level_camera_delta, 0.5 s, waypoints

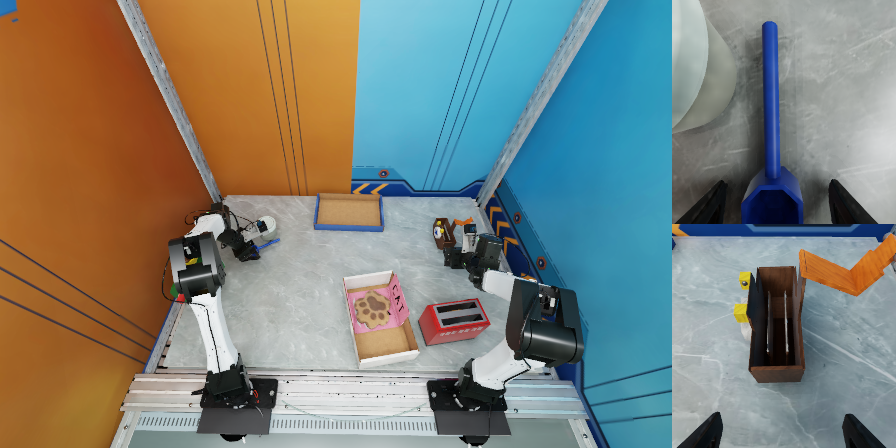R 414 800 540, 0 60 80, 100 0 0, 77. L -313 863 588, 38 90 21, 49 0 -87, 66. Camera 882, 0 77 64, 100 0 0

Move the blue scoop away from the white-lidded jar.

R498494506504496499499 L498498501500499501499
